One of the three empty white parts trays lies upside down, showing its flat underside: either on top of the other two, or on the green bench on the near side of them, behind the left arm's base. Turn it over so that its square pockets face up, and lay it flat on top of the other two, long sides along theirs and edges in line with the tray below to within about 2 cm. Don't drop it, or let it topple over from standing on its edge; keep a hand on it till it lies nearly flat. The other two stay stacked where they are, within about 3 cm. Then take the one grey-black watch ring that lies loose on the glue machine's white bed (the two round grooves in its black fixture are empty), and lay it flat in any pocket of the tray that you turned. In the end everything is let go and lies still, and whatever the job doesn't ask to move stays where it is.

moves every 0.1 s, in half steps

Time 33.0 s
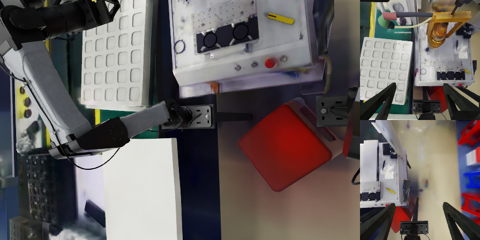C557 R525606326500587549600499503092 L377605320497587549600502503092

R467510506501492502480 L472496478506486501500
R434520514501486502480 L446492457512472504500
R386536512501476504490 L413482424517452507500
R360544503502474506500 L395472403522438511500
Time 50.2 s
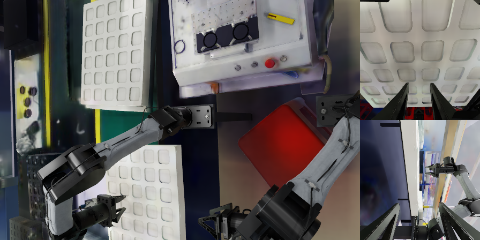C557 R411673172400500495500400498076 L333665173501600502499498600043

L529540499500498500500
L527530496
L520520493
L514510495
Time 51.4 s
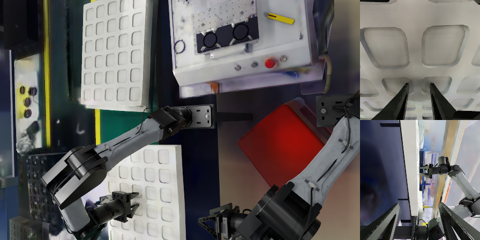C557 R411672172400500495500400498076 L338676173501600502499498600043

L505514497
L506514498
L506514501
L506514501
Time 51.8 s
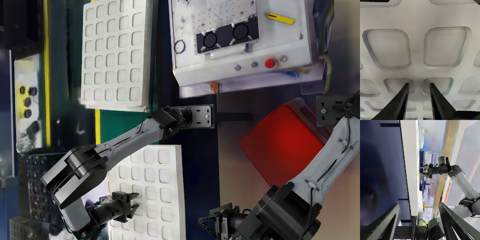C557 R411672172400500495500400498076 L337676172501600501499499600042

L508514501
L507514503
L507514503
L508514501
L508512501
L507514503
L507514503
L508512501
L507514503
L507514503
L507512503503496498460
L507512503503496498460
L507512507504498499483
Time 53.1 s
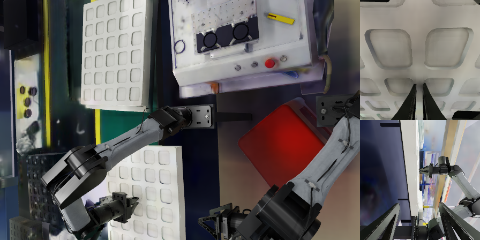C557 R411672172400500495500400498076 L337676172501600500499500600013

L506512505504498499488
L506512505504498499488
L506512505504498499488
L506502505
L506490505
L506462505
L504434502
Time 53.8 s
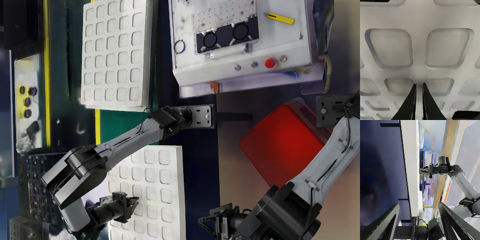C557 R411672172400500495500400498076 L338675173502600502498498600013

L494410499
L483394493496500505490
L442388494489500508490
L404388496485500510490
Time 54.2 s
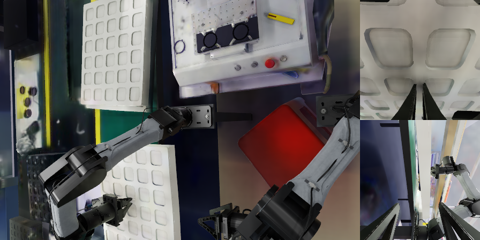C557 R411672172400500495500400498076 L337663175505600506499494600013

L374404512486498512490
L362424523490496510490
L372438541493494507490
L377440554493492507490
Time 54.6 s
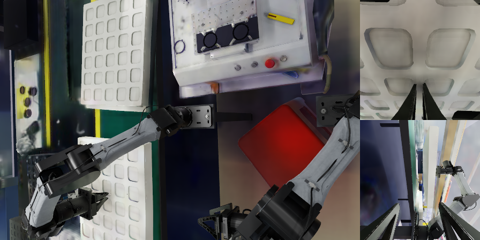C557 R411672172400500495500400498076 L317654181505600504503496600013

L403444581494490509490
L421448599492490510490
L453456618494490509490
L480456631494490509490
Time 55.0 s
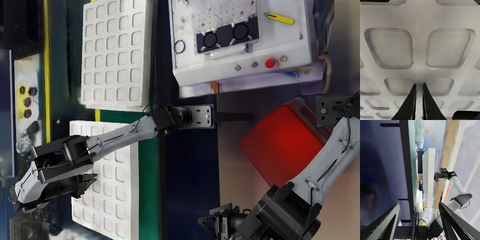C557 R411672172400500495500400498076 L306654198508600504505495600013

L495450636494490512490
L495442633493490515490
L497446632493490515490
L496454634495490513490
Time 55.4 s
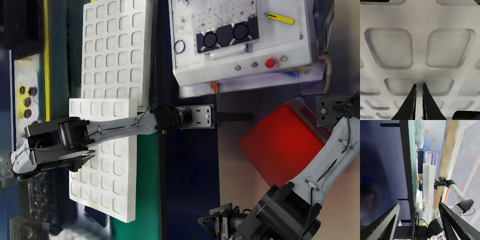C557 R411672172400500495500400498076 L305652221509600502507497600013

L498460636495490513490
L498460636498490514490
L498460633498488514490
L498460633499488516490
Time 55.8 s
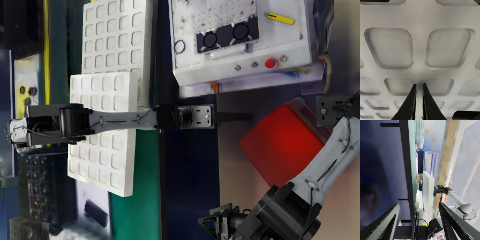C557 R411672172400500495500400498076 L305652245509600500509499600013

L498462633500488514490
L499462635500488514490
L499462635502488513490
L500464636502486513490
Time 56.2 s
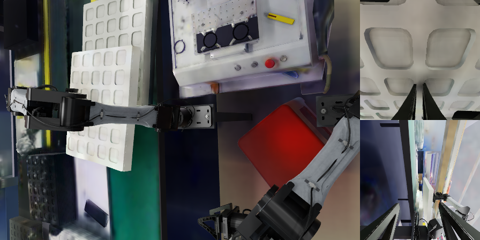C557 R411672172400500495500400498076 L307651267508600498511502599013

L495466633503486515490
L491472633505486514490
L492480625504488509490
L496484620504488509490
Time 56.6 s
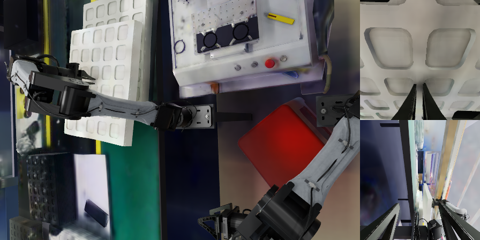C557 R411672172400500495500400498076 L307652289505600497511503599013

L501486616506488508490
L504486614506488508490
L505488616506490508490
L508490616506490508490
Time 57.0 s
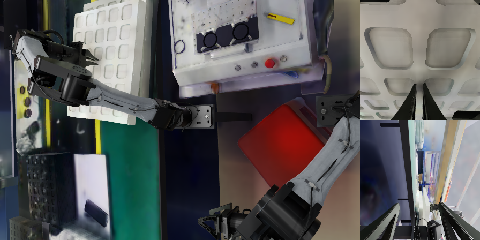C557 R411672172400500495500400498076 L309655307504600496511503599013

L505486594506490508490
L503484571506492505490
L499478540506492505490
L496476522506492505490
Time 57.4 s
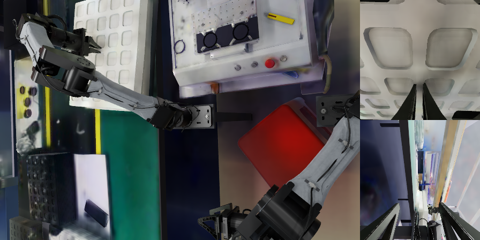C557 R411672172400500495500400498076 L310656316503600497509503600013

L496476515503494505490
L496476515503496505490
L495476513505496507490
L496476512506496505490
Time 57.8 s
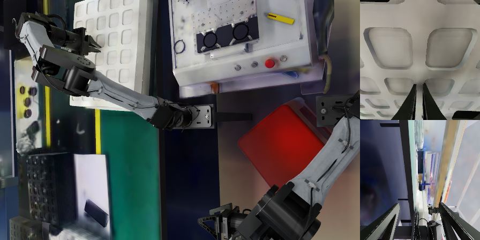C557 R411672172400500495500400498076 L310656317503600497508503600013

L495476511506498505490
L496480508503498505490
L499484506
L500492503
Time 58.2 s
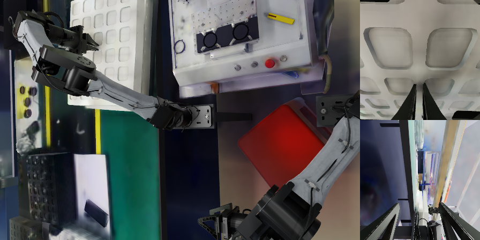C557 R411672172400500495500400498076 L310654318502600498507502600013

L500494500
L499496498
L499496498
L499496498
L499496498
L499496498
L500496500
L500496500
hold
L500496500
L502502499
L503506498
L505512497
L507518493
L509522491
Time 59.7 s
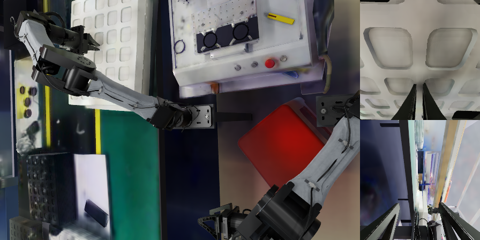C557 R411672172400500495500400498076 L310656319502600498507502600013

L509516491
L510514493
L508516494
L507514493
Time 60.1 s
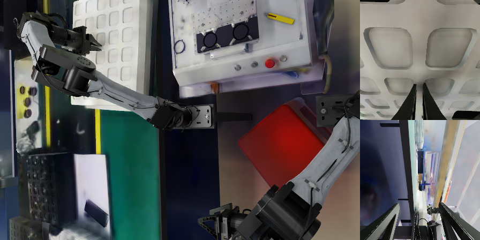C557 R411672172400500495500400498076 L310657319502600499507501600013

L507512493
L506512491
L506512491
L504510492
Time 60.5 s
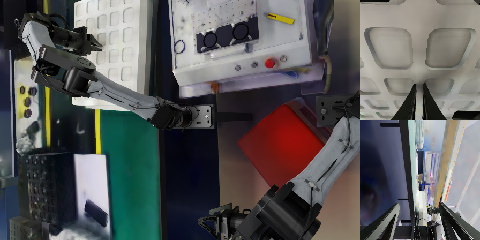C557 R411672172400500495500400498076 L311657318502600500507500600013

L501508494
L501508494
L501508494
L499508496
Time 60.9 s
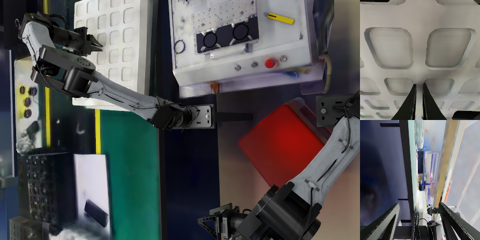C557 R411672172400500495500400498076 L311657318502600500507500600013

L499508496
L500508497
L500508497
L500508497
L499506496
L500506497
L500506497
L500506497
L500506497
L500506497
L500506497499500498528
L500506497499500498528
L500506500499500498519
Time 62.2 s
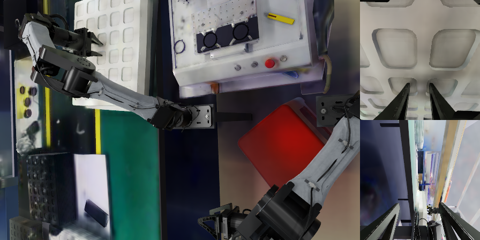C557 R411672172400500495500400498076 L311657317501600497507503600040

L500500500500500500500
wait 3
L500482500
L501462502502500499500
L508432504504508499524
L511408516513514501524
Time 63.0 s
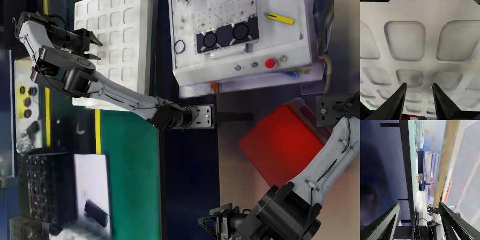C557 R411672172400500495500400498076 L313653314504600492508508599058

L553422517517538503512
L595444517518560502500
L635454511517576500500
L643452512518584502500
